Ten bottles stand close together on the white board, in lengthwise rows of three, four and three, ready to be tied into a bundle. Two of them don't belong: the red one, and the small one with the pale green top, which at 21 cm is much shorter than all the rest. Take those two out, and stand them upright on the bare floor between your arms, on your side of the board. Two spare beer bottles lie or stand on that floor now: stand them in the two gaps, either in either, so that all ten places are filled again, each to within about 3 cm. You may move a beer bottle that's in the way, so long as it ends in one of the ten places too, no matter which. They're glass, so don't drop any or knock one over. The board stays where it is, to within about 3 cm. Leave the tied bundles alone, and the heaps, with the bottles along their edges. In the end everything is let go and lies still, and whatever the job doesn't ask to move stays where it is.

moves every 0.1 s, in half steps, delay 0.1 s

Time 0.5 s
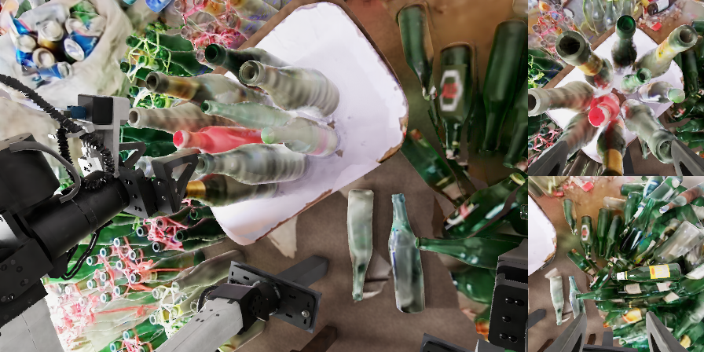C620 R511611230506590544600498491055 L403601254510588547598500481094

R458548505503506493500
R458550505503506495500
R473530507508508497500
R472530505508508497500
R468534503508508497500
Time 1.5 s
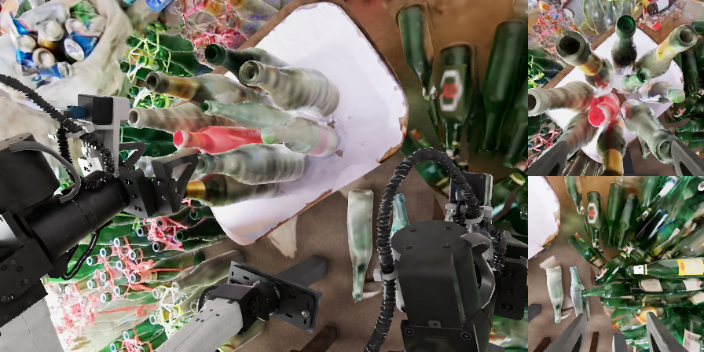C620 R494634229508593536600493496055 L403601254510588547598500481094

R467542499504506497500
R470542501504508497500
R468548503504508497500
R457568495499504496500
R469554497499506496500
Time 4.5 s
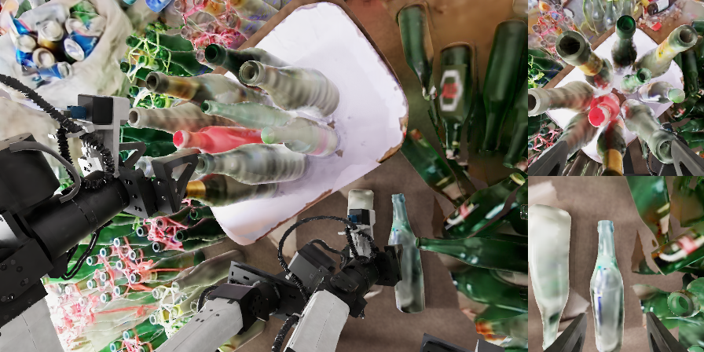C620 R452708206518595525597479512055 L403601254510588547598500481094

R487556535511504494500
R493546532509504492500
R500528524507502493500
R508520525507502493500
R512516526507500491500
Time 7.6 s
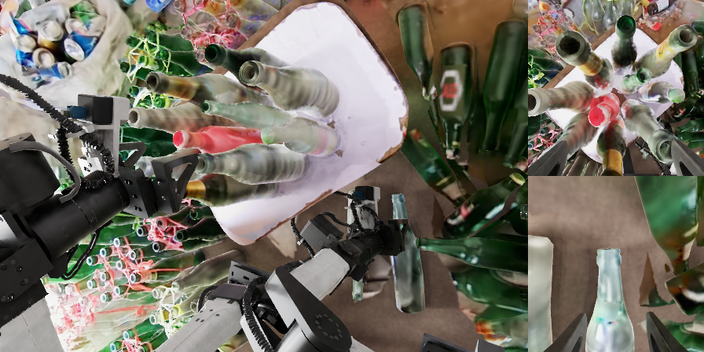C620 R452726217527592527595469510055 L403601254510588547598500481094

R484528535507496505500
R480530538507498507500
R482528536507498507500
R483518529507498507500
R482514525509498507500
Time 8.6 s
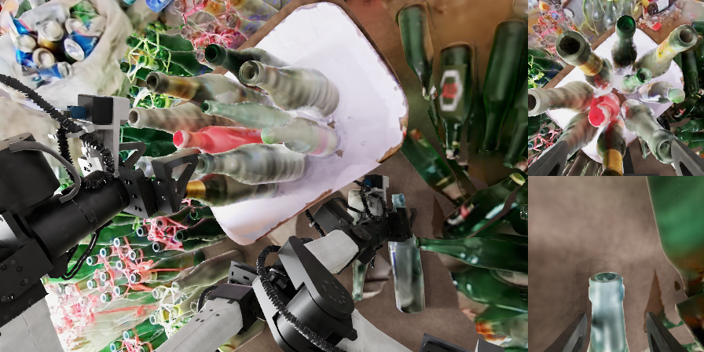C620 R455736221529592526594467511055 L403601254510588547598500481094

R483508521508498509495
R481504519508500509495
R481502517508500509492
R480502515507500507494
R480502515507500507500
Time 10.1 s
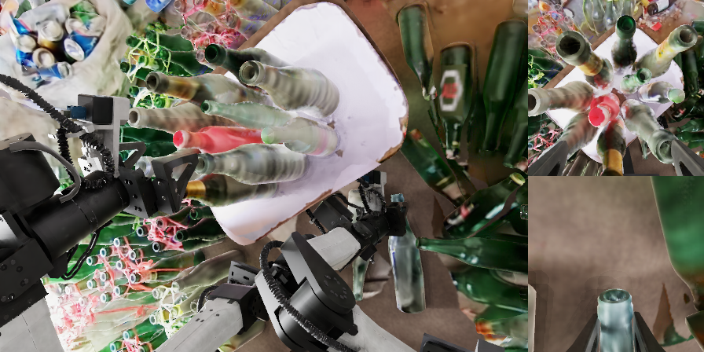C620 R452737225526592530595470510031 L403601254510588547598500481094

R503500495498500500495
R501500496498500500495
R501500496498500500495
R501500496498500498505
R501500496
R501500496
R503500495
R504500497
R504500497
R501500496
R501500496
R501500496
R504500497
R504500497
R504500497
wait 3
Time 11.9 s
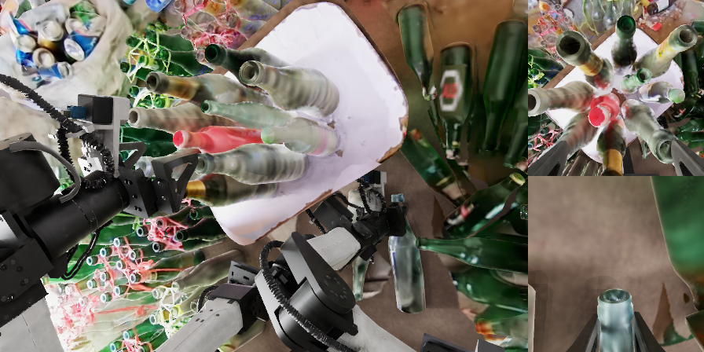C620 R452737225526592530595470510031 L403601254510588547598500481094

hold
hold
hold
hold
R488466502509500505500
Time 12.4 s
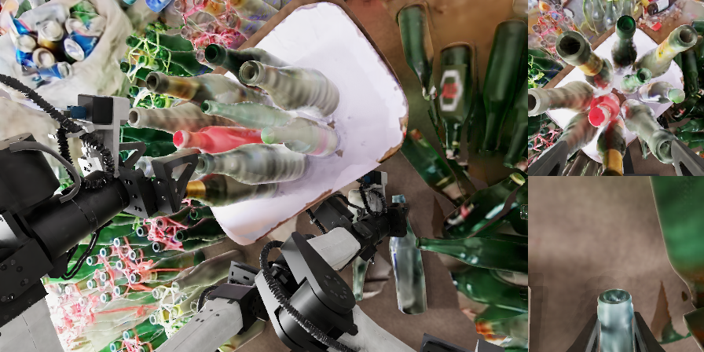C620 R453737224527592529595469510031 L403601254510588547598500481094

R480432503517502507500
R483398493524506508500
R478372491532506509500
R482368487534508509500
R490372479534510509500
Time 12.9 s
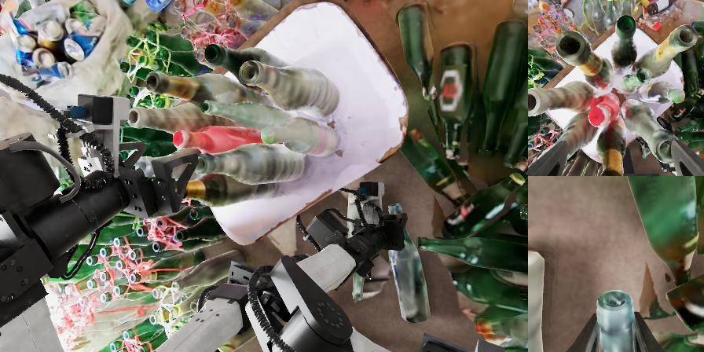C620 R453726219526591534595470508031 L403601254510588547598500481094

R501376482532514509500
R504376489532516511500
R500374514533516513500
R495374531533516517500
R496384513532514519500
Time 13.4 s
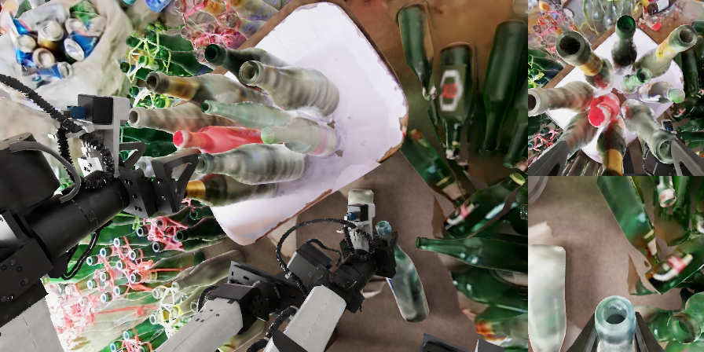C620 R452705214523587544597475499031 L403601254510588547598500481094

R502396486530512519500
R512426451523508516500
R517452432518506513500
R517470442514508512500
R519474442514510512500
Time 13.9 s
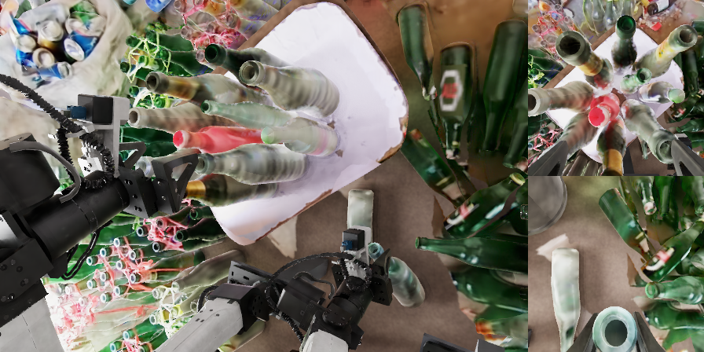C620 R453692206516584551599485495030 L403601254510588547598500481094

R516474439513512516500
R512476449513510516500
R512480447511510518500
R510486450510512521500
R506488461507510519500
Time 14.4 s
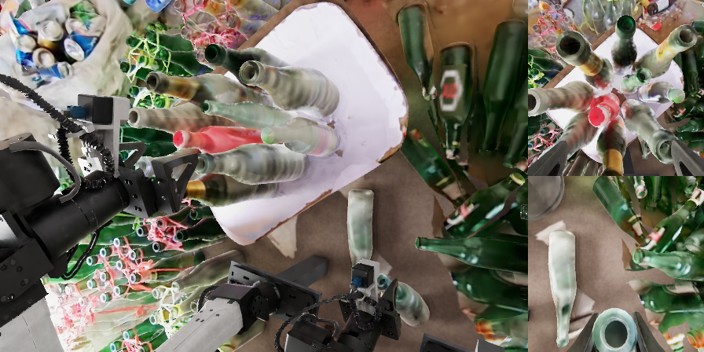C620 R456690193514583554599488493030 L403601254510588547598500481094

R502492465506512521500
R499496470504514524500
R494484477504512522500
R489474484501510520500
R489460494499510518500
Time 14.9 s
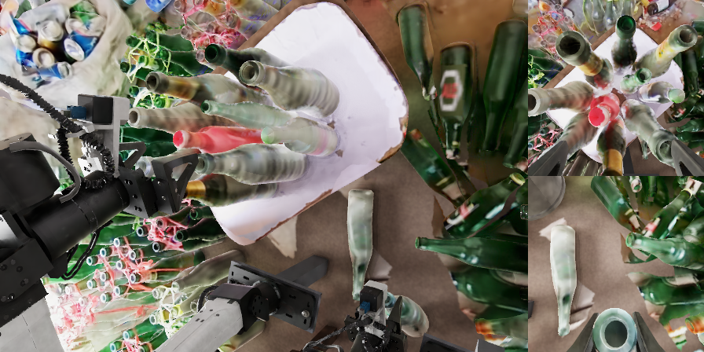C620 R458689186512582556599493490030 L403601254510588547598500481094

R488446500500506514500
R488454502502502510500
R488468502503502508500
R486480502503500508500
R484482503504500510500
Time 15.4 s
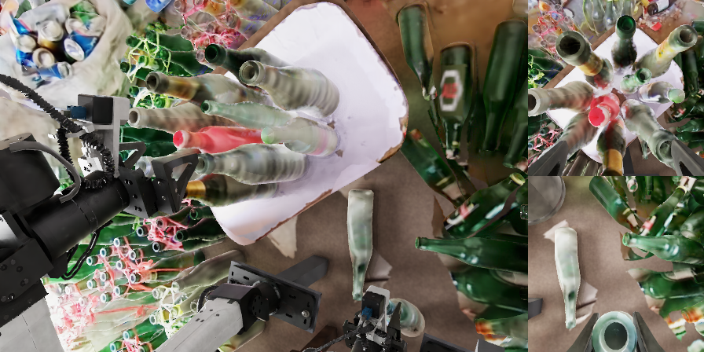C620 R459685186511583554599495487030 L403601254510588547598500481094

R480482503504500512500
R478484504504500512500
R478484504504500512500
R482488503503500508500
R488492504503500506500
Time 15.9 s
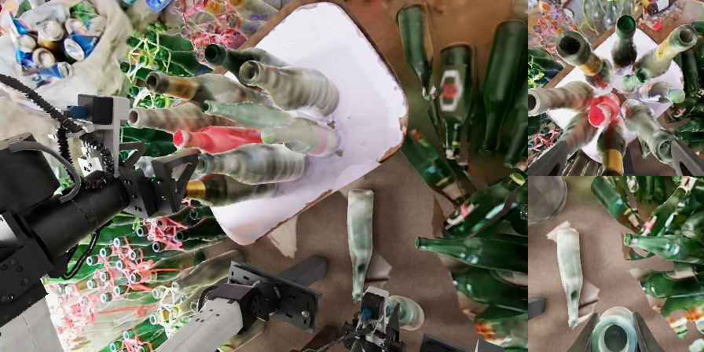C620 R457683186509583554599498487030 L403601254510588547598500481094

R495494505
R499496504
R499498504
R499498504
R501498504
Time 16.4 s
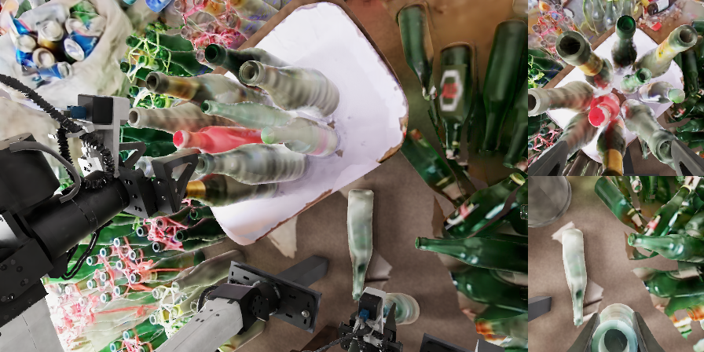C620 R456683186508583555599499487030 L403601254510588547598500481094

hold
hold
hold
hold
hold
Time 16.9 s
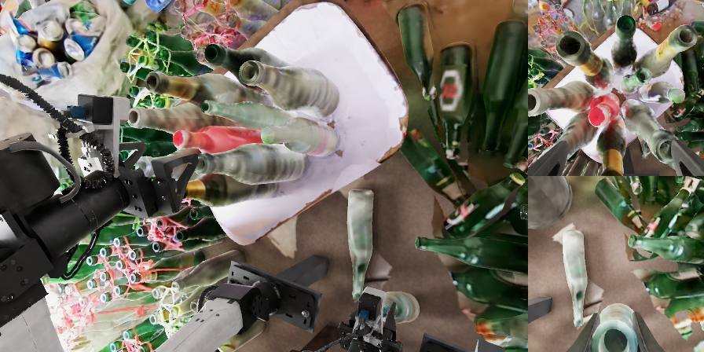C620 R456682186508583555599500487030 L403601254510588547598500481094

hold
R509472507504500497500 L515484504500494500460
R518444513505500493500 L528468508498490500460
R514422526509500494500 L545464515500482500479
R510414535512498496500 L550472518500474500500
R511424539513496496500 L541488513498468498500
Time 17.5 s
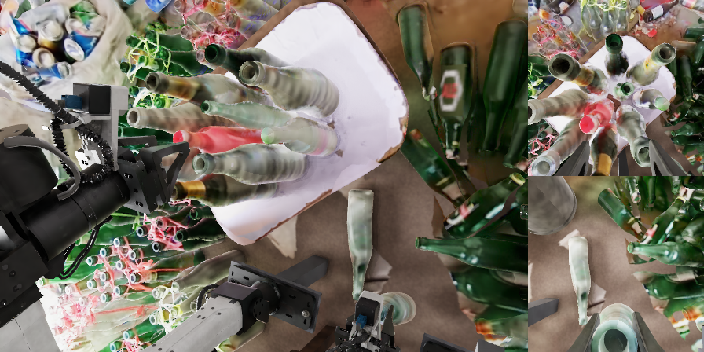C620 R456674188506582557599503486030 L410597257510586549598499481054

R511424543513494494500 L539498514496464499500
R510424545511492494500 L539504516498460498500
R502420546512492498500 L543508515498460500500
R497416545511492502500 L545512513498458500500
R493414546511490502500 L542512511500456500500
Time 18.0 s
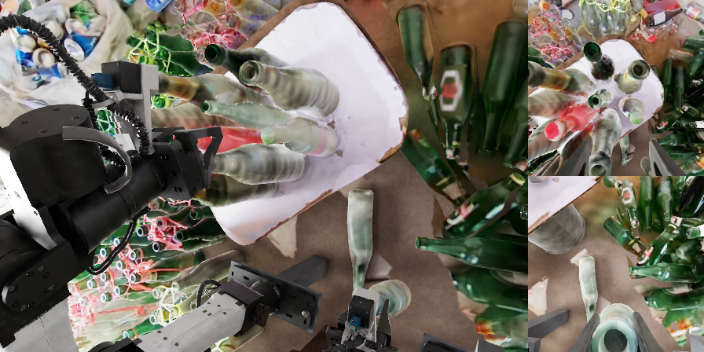C620 R458659195504578562599506486030 L422597260504587548600498495054

R493418546509490505500 L539514506500456498500
R494416548509490507500 L530520495500456500500
R492414550510490509500 L522524488500454500500
R488410551510490511500 L517530481498454500500
R489412555512490512500 L511542478494454503500
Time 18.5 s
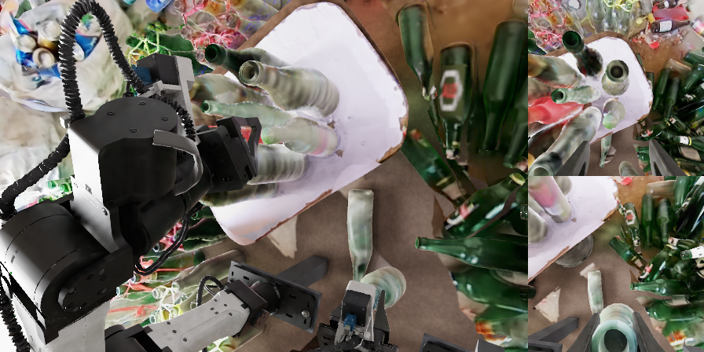C620 R460644204501575566599510488030 L433600261498587548599495514054

R489416559512488512500 L502554475490456504500
R492418560512488514500 L498560476491456506500
R482436548511488514500 L493544481493464505500
R480434552515486516500 L488548486493468507500
R482432562517486517500 L480556489491468510500
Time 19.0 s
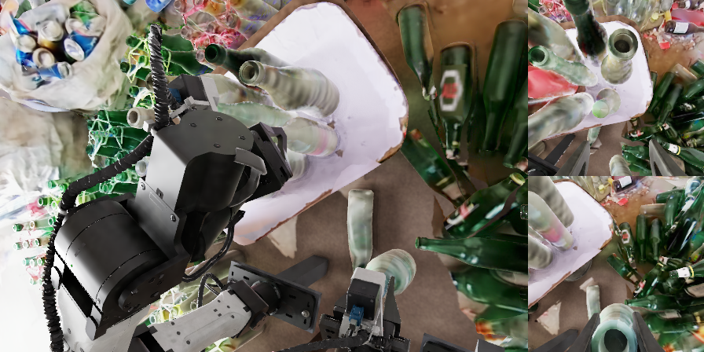C620 R467632213502573569599508488030 L437609257490590543593493536054

R488420577521488519500 L478568488490468512500
R473422567524486522500 L485548492495476509500
R471418572528484524500 L490526500499484506500
R476414577530482523500 L492510503503490506500
R491406591532484523500 L492506503503494508500
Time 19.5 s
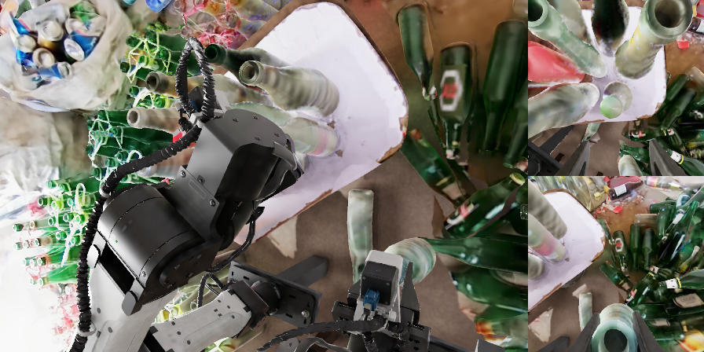C620 R473628219504572569599506488030 L435617255484592536588497547054

R479408581534484521500 L490506504501494508500
R479404583536480520500 L490506502501496508500
R485402590537478518500 L492506501499498508500
R499394602539480518500 L494506499499498506500
R489400591541480515500 L496504499
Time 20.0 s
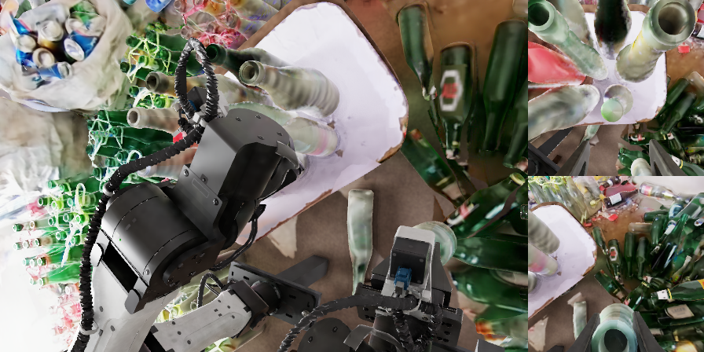C620 R482623227506571570599505487030 L435617255481591537587498549054

R491408593538476512500 L495502497
R501416593534476509500 L497500496
R519418600532478507500
R525418599533478503500
R516420595533476505500
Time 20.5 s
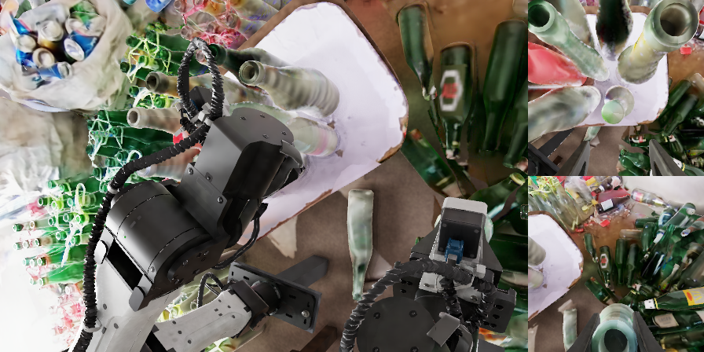C620 R493621234508572569599502487030 L434617256480591538587499549054

R509422590535474504500
R502422585535476504500
R491422579537476504500
R490424575537478504500
R491426570537480504500
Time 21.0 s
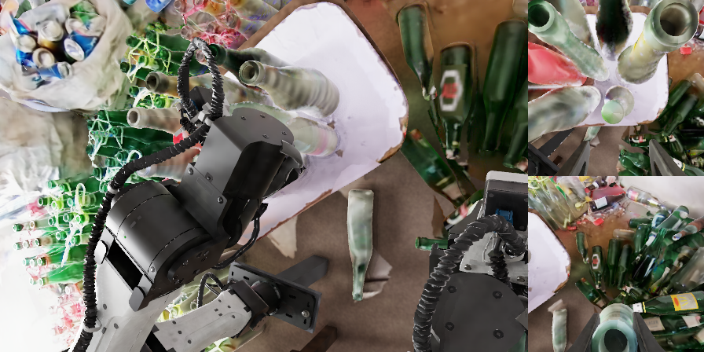C620 R500620239507574567599500490030 L435617255480591538587499549054

R495430570535484504500
R495430570535484502500
R495430568533484503500
R497432565533484503500
R498434563533486503500
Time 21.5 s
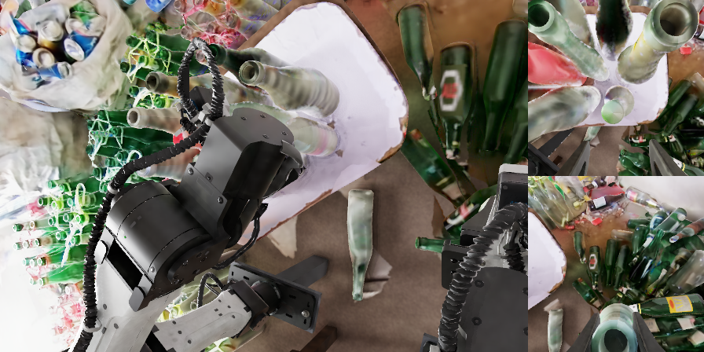C620 R503620240508574566600498490030 L435617255480591538587499549054

R494438560531486503500
R488440561531484503500
R484438560531484505500
R484438560533484505500
R483438558533486505500
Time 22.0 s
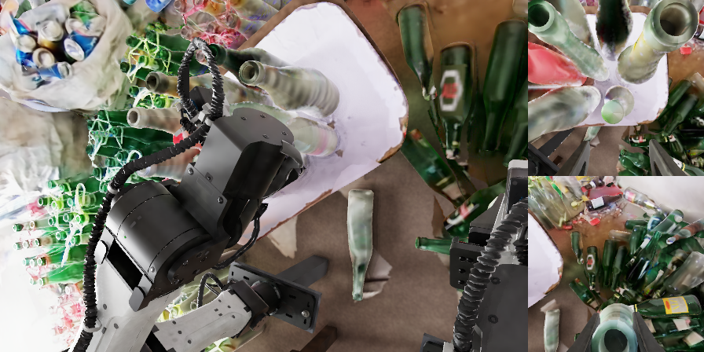C620 R505620240509575566600497491030 L435617255480591538587499549054

R483438558533486505500
R485440555531488505500
R487444553531490505500
R492450548529492503500
R494458539527496502500
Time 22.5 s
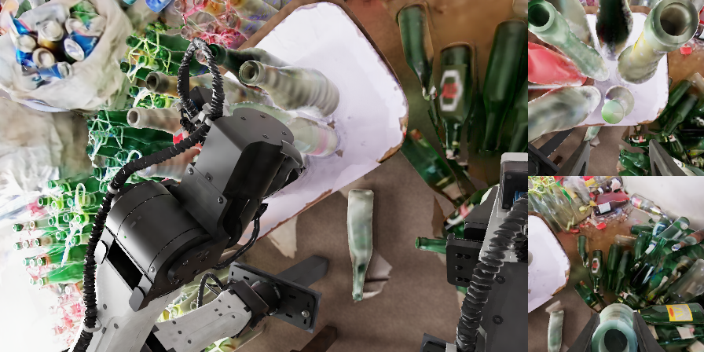C620 R503617243504572569600499495030 L434617255480591537587499549054

R499464533522498500500
R501470528518500499500
R502476522516500499500
R503482516512502498500
R502488510508502499500
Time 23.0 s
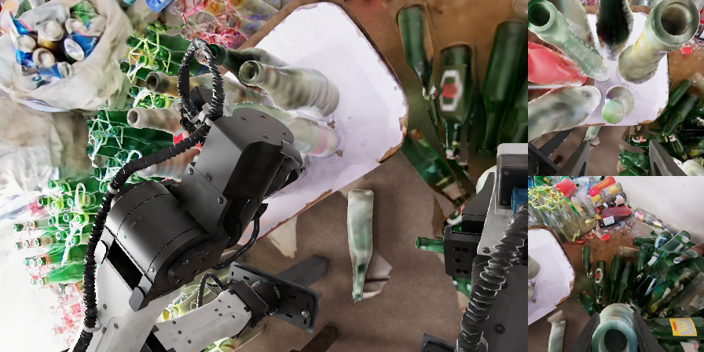C620 R502613247502566575600501497030 L434617255480591537587499549054

R503496504
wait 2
R502504498
R502504498
R501504496
R502504498
R500504498
R500504498
R502504498
R502504498
R502504498
R500504498
R502504498
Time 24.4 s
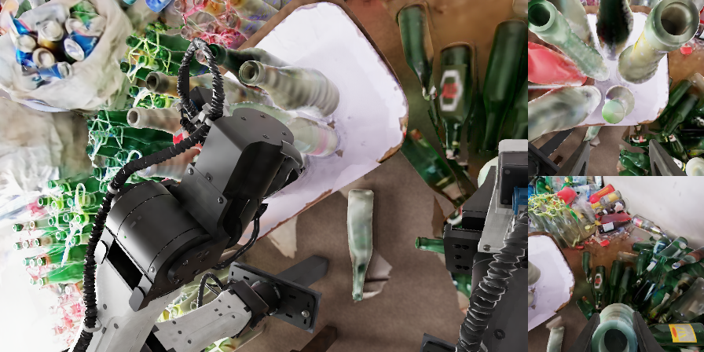C620 R503612248502564577600500497030 L434617255480591537587499549054

R500504498
R500504498 L497522521504496497500
L496542537505494495500
L496542537505494495500
L492544540507494495500
L492542538505498495500
L491540530
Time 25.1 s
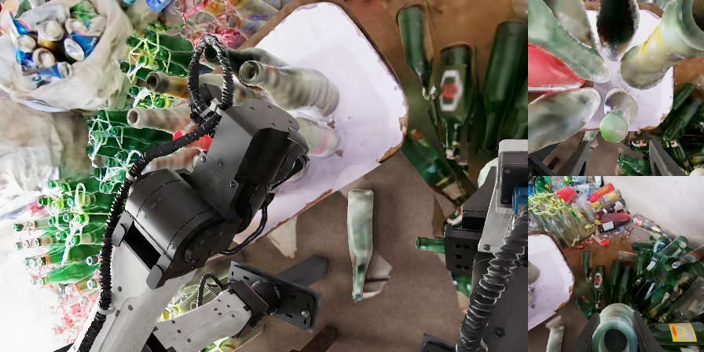C620 R503612248502564576600500497030 L433624258479591536585500552054

L489532522502502500500
L492528515500502502500
L492524512
L492516512500502500490
L494510513502502500490
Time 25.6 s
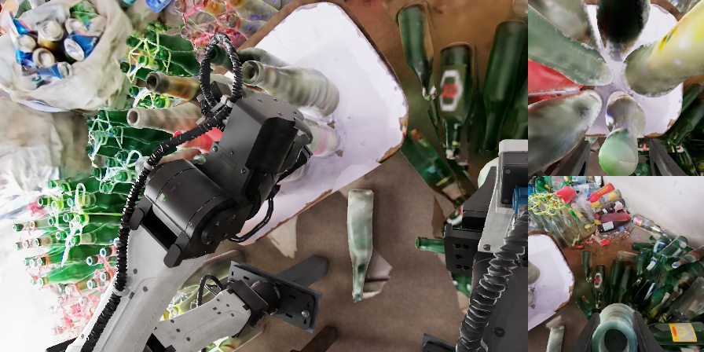C620 R503612248502565576600500497030 L431630259478591534585502552052

L496506513502502500494
L498506511
L498506511
L498506511
L497506509502500500460
